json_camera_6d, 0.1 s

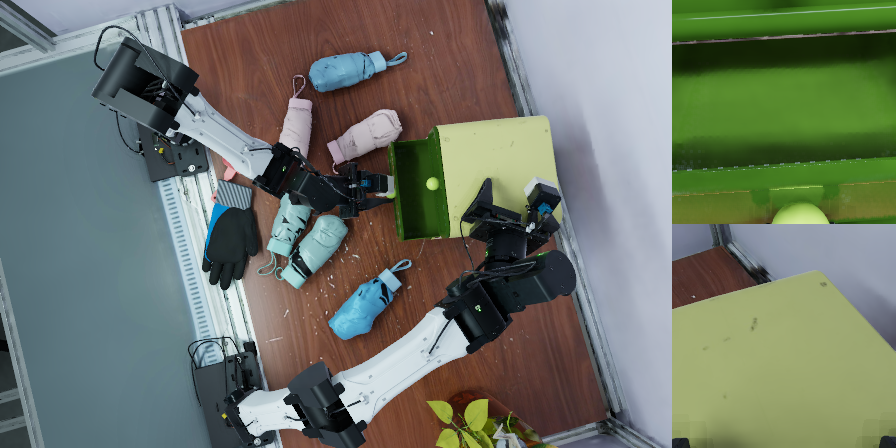R 293 -50 678, 29 -83 48, 95 32 -1, 79. L 99 -62 809, 92 0 39, 2 100 -4, 23. Camera 915, -1 -6 -100
{"right": {"position": [0.293, -0.050, 0.678], "rotation": [0.145, -0.456, -0.878, 0.946, 0.323, -0.012], "gripper": 0.079}, "left": {"position": [0.099, -0.062, 0.809], "rotation": [0.391, -0.050, -0.919, 0.024, 0.999, -0.044], "gripper": 0.023}}

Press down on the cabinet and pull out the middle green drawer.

{"right": {"position": [0.287, -0.044, 0.707], "rotation": [0.185, -0.486, -0.854, 0.944, 0.330, 0.016], "gripper": 0.079}, "left": {"position": [0.035, -0.054, 0.804], "rotation": [0.382, -0.052, -0.923, 0.023, 0.999, -0.047], "gripper": 0.000}}
